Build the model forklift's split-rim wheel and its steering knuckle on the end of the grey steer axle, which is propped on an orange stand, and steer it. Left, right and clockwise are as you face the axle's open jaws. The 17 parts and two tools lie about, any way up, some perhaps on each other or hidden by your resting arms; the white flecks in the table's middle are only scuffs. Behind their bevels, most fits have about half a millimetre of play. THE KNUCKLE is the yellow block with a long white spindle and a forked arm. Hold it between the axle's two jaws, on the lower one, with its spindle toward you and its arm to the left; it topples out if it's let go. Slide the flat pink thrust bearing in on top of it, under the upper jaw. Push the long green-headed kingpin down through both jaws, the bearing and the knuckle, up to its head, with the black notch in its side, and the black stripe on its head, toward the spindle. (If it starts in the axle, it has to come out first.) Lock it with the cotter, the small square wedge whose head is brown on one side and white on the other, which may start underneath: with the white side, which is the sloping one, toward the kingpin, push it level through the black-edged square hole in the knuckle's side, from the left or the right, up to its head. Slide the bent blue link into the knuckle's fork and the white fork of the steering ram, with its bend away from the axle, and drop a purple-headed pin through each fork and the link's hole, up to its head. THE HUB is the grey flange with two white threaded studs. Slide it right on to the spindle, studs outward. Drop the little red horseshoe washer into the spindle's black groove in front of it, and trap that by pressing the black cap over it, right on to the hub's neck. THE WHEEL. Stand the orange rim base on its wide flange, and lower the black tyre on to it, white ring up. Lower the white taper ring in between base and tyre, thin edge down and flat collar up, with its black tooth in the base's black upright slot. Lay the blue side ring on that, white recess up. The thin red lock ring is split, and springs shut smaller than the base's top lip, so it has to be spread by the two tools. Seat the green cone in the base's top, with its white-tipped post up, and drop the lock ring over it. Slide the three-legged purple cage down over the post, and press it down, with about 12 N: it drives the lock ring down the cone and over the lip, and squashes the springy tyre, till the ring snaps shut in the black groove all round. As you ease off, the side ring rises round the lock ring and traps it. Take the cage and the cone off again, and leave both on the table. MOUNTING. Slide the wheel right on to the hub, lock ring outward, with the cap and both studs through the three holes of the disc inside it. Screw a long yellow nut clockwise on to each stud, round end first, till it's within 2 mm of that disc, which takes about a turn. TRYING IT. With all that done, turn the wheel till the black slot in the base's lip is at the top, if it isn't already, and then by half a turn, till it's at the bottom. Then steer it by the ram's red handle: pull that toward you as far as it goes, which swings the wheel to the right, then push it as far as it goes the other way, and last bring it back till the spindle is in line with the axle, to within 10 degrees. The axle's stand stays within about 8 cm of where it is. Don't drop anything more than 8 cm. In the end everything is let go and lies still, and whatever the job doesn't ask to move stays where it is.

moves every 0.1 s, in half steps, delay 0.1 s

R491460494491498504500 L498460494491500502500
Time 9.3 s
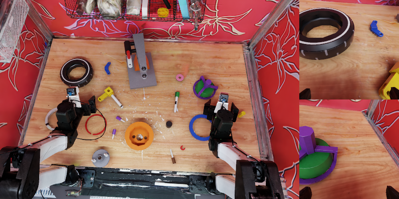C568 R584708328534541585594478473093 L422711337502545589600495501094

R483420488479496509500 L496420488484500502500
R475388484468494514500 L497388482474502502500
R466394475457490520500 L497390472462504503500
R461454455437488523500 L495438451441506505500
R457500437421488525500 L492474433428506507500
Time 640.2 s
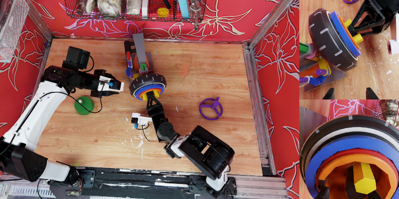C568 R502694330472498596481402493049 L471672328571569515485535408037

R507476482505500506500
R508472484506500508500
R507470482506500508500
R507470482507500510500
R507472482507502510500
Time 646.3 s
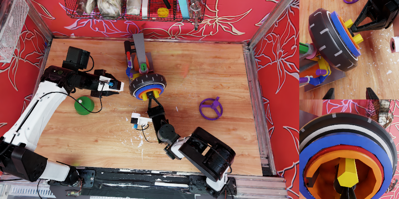C568 R502690329473494596485402489000 L471672328571569515485535408037

R513492460
R512478466504502505500
R514470469506504508500
R515468471506504508500
R515472471506504508500
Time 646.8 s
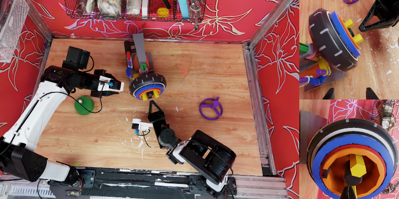C568 R502693324471497596482402491000 L471672328571569515485535408037

R515474471506504508500
R515472476506504508500
R514472482506504508500
R513470488508504507500
R512474489508502507500
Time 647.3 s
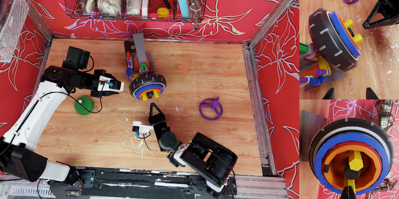C568 R503693322471497596482402491000 L471672328571569515485535408037

R510476487506502505500
R510476487506502505500
R507478490505502504500
R505482494
R503492498
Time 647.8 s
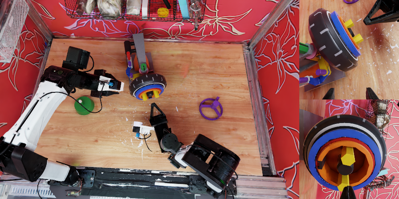C568 R504690320472494596485402489000 L471672328571569515485535408037

hold
R500506500
R500504500
R500504500
R500504500
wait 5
R501494492492500499500 L500504530492490493500
R504486485485500496500 L498508560488482487500
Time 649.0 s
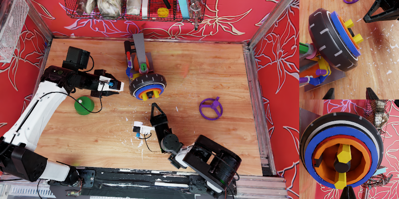C568 R505689320473493596484402489000 L471672329571569515485535408037

R504484482483500498500 L500508566486480485500
R505486481479500496540 L499508581485474481494
R505508481472500489540 L503502586485472476494
R505518484472502486540 L505494576489476476500
R505512484472502489522 L506496584488474474500
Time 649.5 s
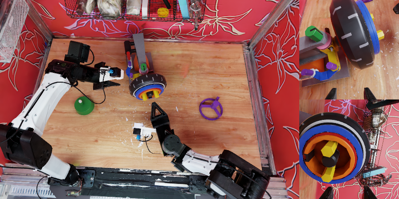C568 R505682316471500596485401495043 L470676340574565518500527404031

R504510482470502487515 L505498586485472474500
R502506486474502489500 L506494578487478477500
R505496484474502492500 L503498583487474477500
R507498482473504491500 L501498584486474475500
R505500484476504491500 L501496574490476477500
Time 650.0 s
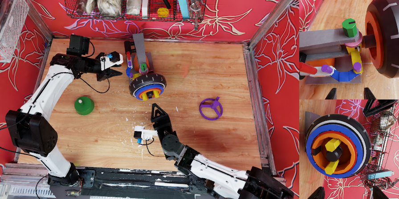C568 R506680313471512595481402506061 L471677353577559523516518403031

R504502489482504493500 L501496574489478478500
R505512496488504494500 L501496564490480480500
R504514499491504494500 L501492564493482480500
R501502502494504499500 L500496553494484485500
R500494503 L498496547495486486500
